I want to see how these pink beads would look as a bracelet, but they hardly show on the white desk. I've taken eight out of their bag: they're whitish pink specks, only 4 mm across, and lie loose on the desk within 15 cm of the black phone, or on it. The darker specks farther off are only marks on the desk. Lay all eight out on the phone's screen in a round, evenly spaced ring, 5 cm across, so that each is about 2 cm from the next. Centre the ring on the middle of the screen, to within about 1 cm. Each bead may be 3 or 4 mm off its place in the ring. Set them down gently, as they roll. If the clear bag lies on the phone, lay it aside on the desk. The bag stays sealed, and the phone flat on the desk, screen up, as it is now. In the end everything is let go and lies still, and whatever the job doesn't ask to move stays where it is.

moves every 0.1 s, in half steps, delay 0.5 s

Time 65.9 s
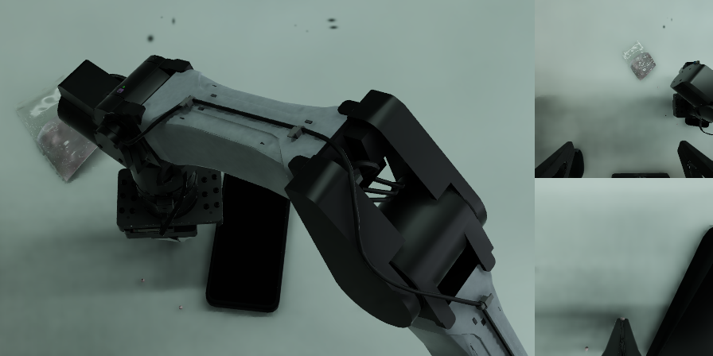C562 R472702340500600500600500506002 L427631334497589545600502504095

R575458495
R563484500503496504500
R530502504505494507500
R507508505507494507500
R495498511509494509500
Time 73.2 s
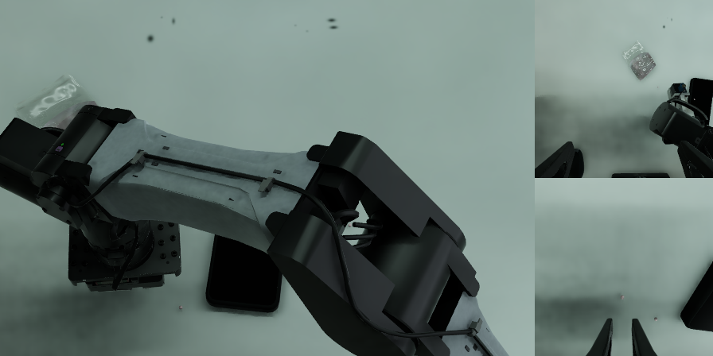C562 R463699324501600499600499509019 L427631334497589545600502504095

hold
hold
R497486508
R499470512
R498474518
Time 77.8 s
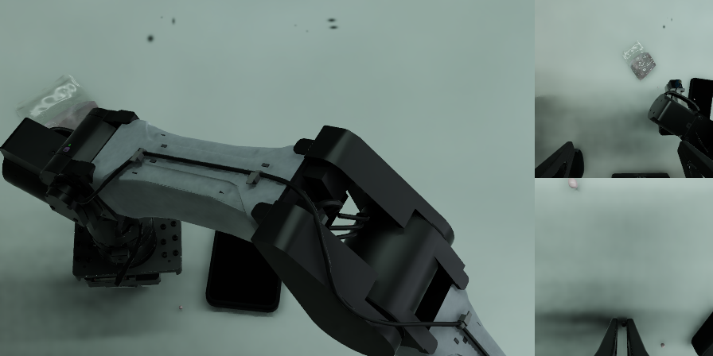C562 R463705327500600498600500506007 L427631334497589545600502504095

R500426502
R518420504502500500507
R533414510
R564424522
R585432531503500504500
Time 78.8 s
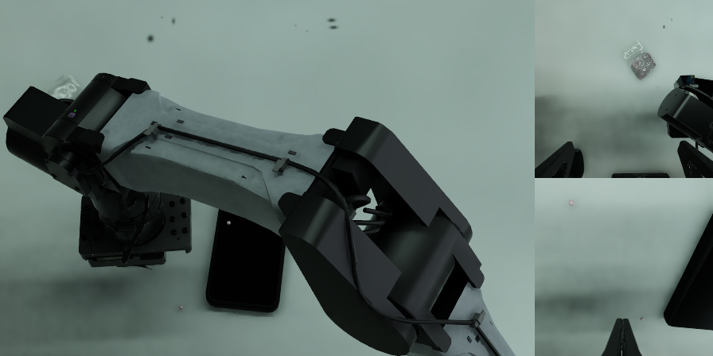C562 R471694330503600497600498505003 L427631334497589545600502504095

R498504514509494509500
R489500511509496509500
R486494512509498509500
R489488511509498507500
R491484507507498507500
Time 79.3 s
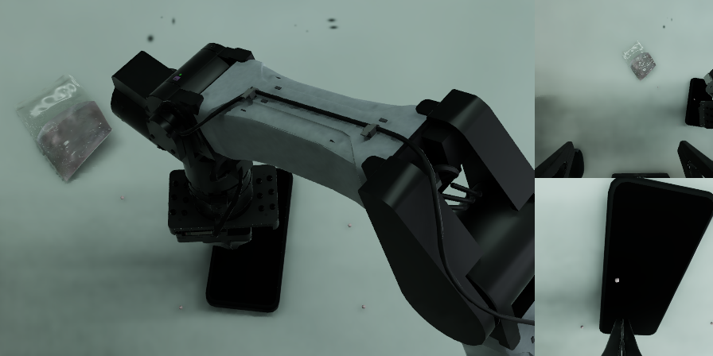C562 R488697334504600495600496504003 L427631334497589545600502504095

R493482507505498505500
R493478505505500505500
R493478505505500505500
R493478505505500505500
R496478503
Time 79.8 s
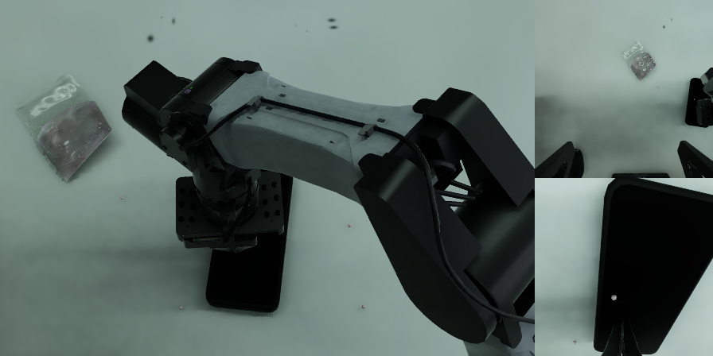C562 R488701335502600497600498506003 L427631334497589545600502504095

R496480503
R496484503
R498492502
hold
hold
hold
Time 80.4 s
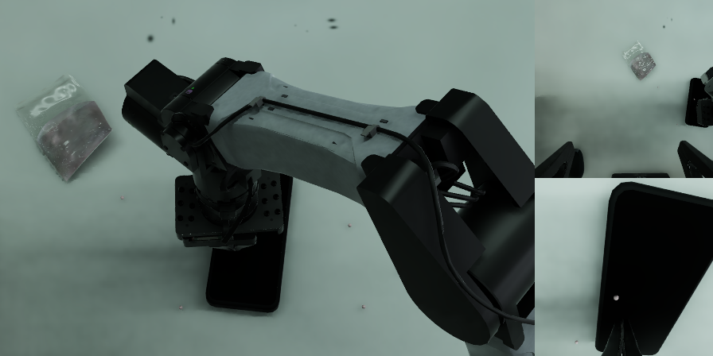C562 R487699336500600498600500506003 L427631334497589545600502504095

R498506500
R498514500
R500518500
R500522500
R502522498
R504520497
R504520497
R505520495
R505518495
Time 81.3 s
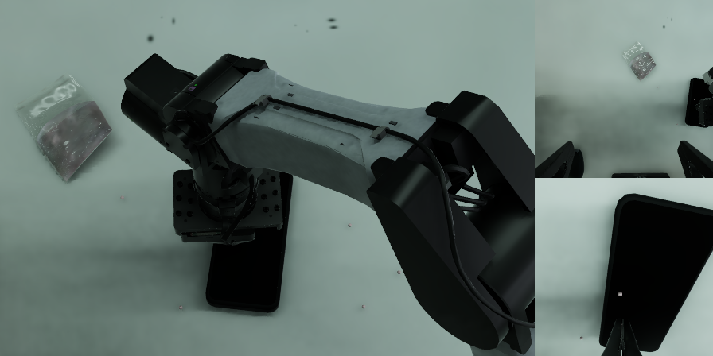C562 R486698336499600500600501506003 L427631334497589545600502504095

R507518495
R507516495
R504514497
R502512498
R500510498
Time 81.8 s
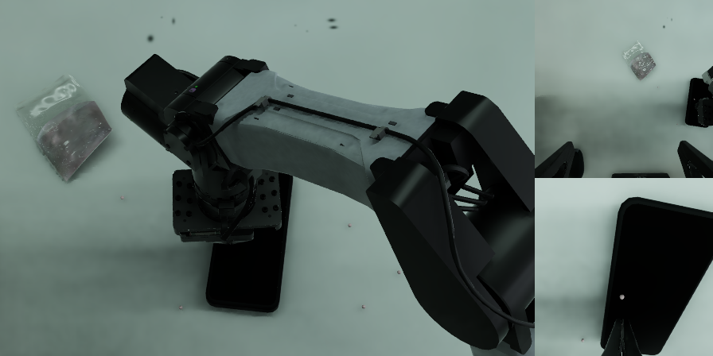C562 R486699337498600501600502506003 L427631334497589545600502504095

R500506498
hold
hold
hold
R500498500498500500514
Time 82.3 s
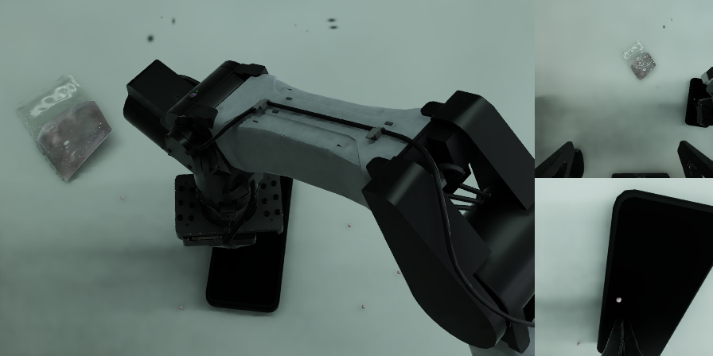C562 R487700336499600500600501506003 L427631334497589545600502504095

R500498500498500500512
R500492500500500500507
R498484500
R498468500
R500456500
R498444502
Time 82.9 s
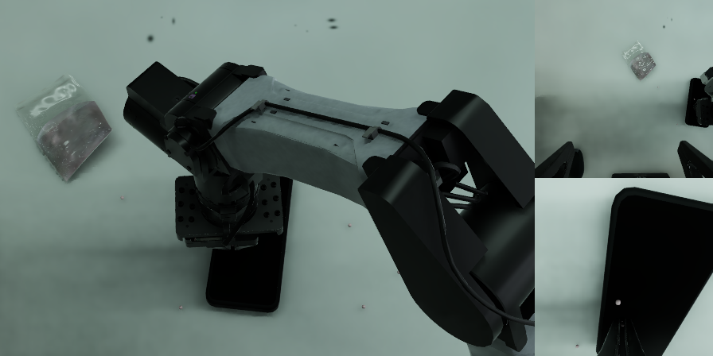C562 R487701336500600499600500506014 L427631334497589545600502504095

R498440504
R491444491502500502506
R483450478502500502506
R465458453
R450462435
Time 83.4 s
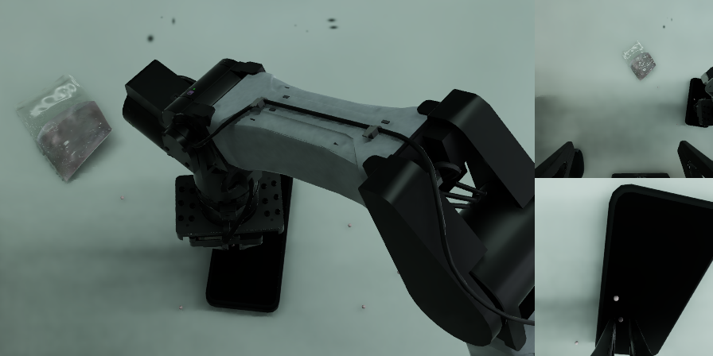C562 R487699336501600498600499506014 L427631334497589545600502504095

R441468426505502507500
R439472426505506507500
R451488442505508507500
R461502457505508507500
R476514481505508507500
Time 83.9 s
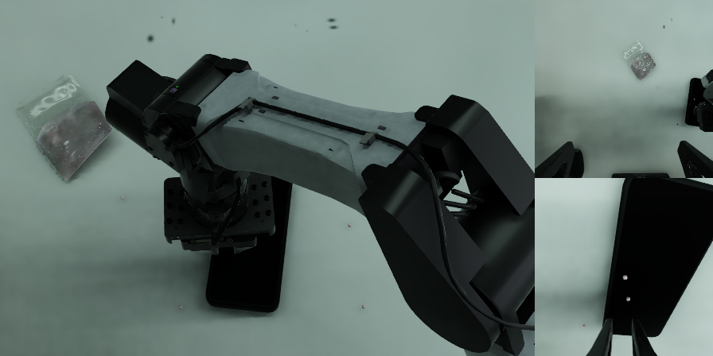C562 R483696330503600496600497508019 L427631334497589545600502504095

R487526494503508506500
R494524503503506504500
R493522505501506504500
R493514505
R494508503
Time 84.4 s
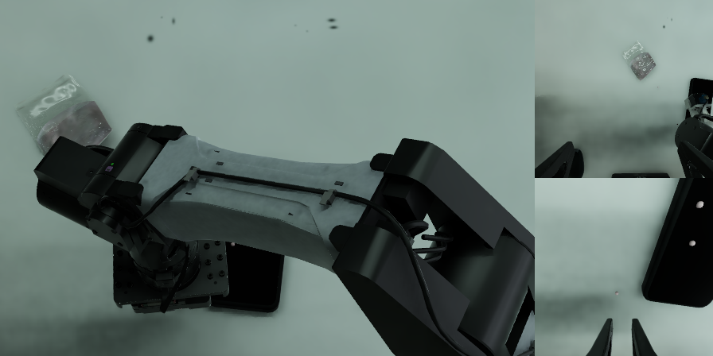C562 R474697317503600498600498509019 L427631334497589545600502504095

R496504501
hold
hold
hold
hold
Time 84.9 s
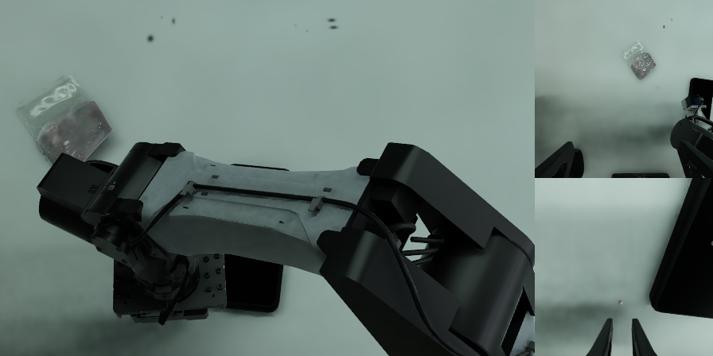C562 R474701317501600499600499507019 L427631334497589545600502504095

R500486504
R499470510
R498476514
R498484520
R500500514
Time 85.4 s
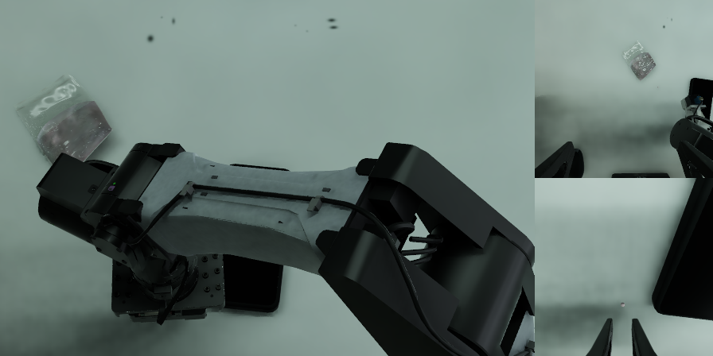C562 R473701317501600499600500506019 L427631334497589545600502504095

R501508508
R497508506
R497506506
R498502504
R498502504
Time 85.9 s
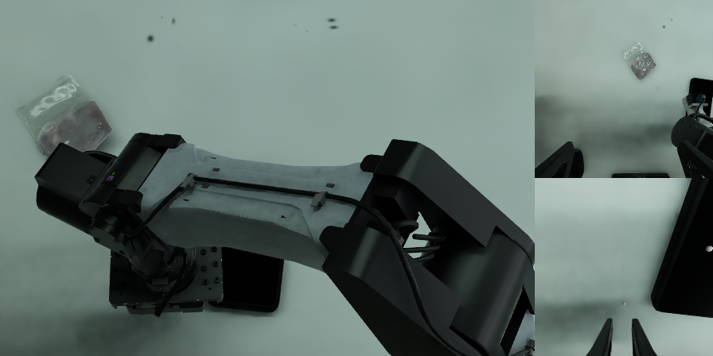C562 R473700319501600499600499504019 L427631334497589545600502504095

hold
hold
hold
hold
hold
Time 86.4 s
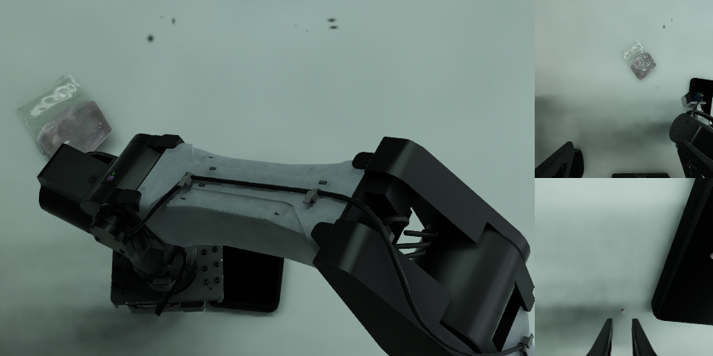C562 R473701319501600499600499504019 L427631334497589545600502504095

R502506502
R501512504
R502516502
R502518500
R500516500
R498512500
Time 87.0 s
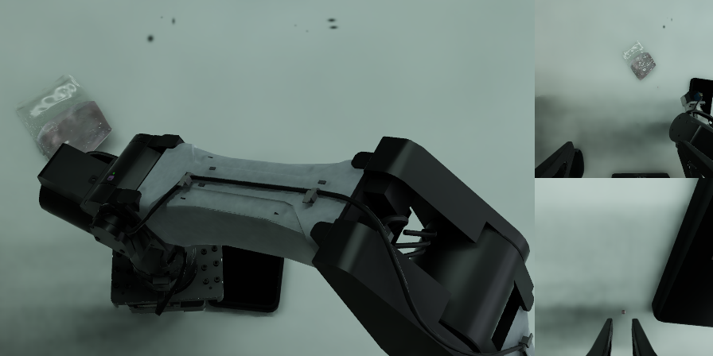C562 R473701319501600499600499505019 L427631334497589545600502504095

R498508502
R498504500
hold
R498504500
hold
